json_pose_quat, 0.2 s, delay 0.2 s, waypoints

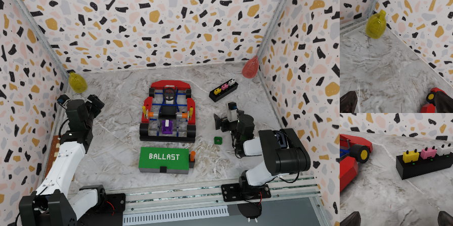R 353 -277 71, 93 17 -33, 20 -98 4, 92. L 364 333 210, 89 18 -42, 40 -75 53, 92. Camera -157 17 910, 54 -3 -84, -8 -100 -2
{"right": {"position": [0.353, -0.277, 0.071], "rotation": [0.039, -0.811, -0.093, -0.576], "gripper": 0.092}, "left": {"position": [0.364, 0.333, 0.210], "rotation": [0.115, 0.772, 0.335, 0.528], "gripper": 0.092}}

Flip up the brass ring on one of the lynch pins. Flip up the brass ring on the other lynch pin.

{"right": {"position": [0.347, -0.243, 0.090], "rotation": [0.135, -0.788, -0.244, -0.549], "gripper": 0.083}, "left": {"position": [0.367, 0.308, 0.209], "rotation": [0.183, 0.792, 0.167, 0.558], "gripper": 0.087}}
